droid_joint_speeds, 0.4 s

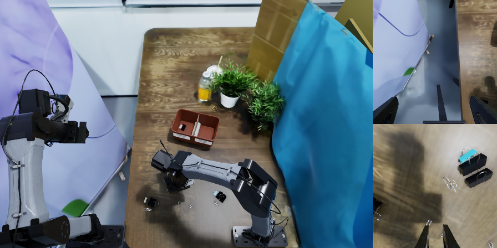R joints 61 109 77 -56 0 37, 175 1 59, 1 4 -100, 40 -92 -3, 19. L joints 12 77 97 -84 5 11, 274 352 312, 46 0 -89, 0 -100 0, 92. Camera -111 -20 965, 55 -1 -84, 0 -100 1

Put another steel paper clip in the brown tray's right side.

[0.20, -0.03, -0.28, 0.28, 0.03, 0.72, 0.81, 0.00, 0.00, 0.00, 0.00, 0.00, 0.00, 0.00]
